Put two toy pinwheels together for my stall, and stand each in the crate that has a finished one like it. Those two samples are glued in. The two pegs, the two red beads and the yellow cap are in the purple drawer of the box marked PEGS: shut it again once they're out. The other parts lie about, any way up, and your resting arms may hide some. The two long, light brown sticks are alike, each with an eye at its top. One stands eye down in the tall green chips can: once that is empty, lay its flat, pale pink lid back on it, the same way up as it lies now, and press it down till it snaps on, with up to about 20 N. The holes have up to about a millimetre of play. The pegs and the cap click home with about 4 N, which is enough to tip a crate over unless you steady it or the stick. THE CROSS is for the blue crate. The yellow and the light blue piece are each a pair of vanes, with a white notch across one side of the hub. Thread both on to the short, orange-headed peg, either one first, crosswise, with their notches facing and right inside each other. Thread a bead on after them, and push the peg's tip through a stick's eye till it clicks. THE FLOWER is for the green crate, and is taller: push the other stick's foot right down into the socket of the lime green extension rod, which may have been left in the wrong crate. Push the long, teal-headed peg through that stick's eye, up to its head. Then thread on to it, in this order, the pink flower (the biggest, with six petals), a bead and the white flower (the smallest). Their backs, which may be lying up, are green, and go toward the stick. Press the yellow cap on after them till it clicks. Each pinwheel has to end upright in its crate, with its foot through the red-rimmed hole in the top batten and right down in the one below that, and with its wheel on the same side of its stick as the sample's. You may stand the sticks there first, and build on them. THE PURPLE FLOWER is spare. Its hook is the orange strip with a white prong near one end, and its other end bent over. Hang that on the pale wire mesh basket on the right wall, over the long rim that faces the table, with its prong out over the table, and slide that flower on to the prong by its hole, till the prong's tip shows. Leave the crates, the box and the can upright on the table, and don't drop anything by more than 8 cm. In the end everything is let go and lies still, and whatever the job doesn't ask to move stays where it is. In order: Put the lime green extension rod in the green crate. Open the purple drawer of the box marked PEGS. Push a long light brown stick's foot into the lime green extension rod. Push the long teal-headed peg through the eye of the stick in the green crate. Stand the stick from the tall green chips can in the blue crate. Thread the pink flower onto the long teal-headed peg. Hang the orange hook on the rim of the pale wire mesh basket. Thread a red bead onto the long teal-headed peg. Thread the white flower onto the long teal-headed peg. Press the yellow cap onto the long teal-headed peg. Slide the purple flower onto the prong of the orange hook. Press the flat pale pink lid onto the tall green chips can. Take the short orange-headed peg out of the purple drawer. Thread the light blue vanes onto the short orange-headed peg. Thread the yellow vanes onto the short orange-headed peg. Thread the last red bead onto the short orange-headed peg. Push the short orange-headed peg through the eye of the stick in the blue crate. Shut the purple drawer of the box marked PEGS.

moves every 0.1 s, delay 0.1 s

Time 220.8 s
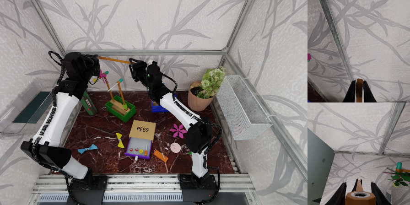C550 R469595403435480574484598512017 L429588406503505600517402504010

R500499500500500500483
R501500500500500499492
R501499500500500499492
R501499500500500499492
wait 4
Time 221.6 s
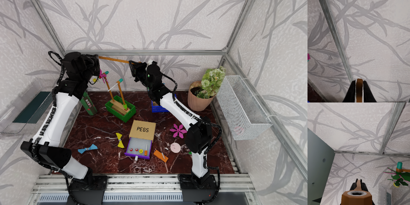C550 R469595403435480574484598512008 L429588406504504600517401504009

hold
hold
hold
hold
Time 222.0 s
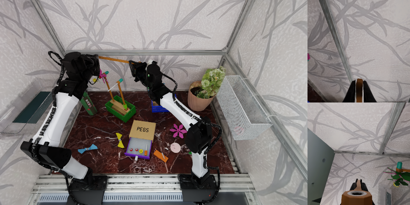C550 R469595403435481574484598512008 L429588406504504600517401504009

L500500500500500500518
L500500501500500500518
L500500501500500500515
hold
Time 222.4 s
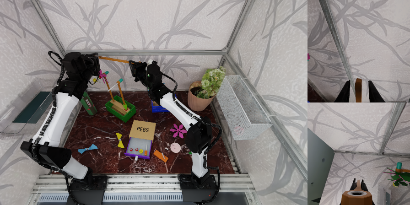C550 R469595403435481574485598513008 L429588406504504600517401504026

hold
hold
R512505496500502497492 L499500486
R523510493501504493492 L498499471
R527513499501506488492 L511508471499503505500
